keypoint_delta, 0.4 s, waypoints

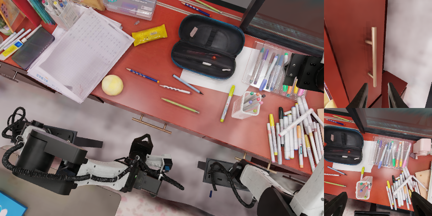R 338 564 187, 6 89 45, 98 2 -17, 94. L -55 910 43, 25 73 64, -25 69 -68, 30. Camera 1027, 0 99 17, 100 0 0

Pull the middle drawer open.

L501499499496501504499493508
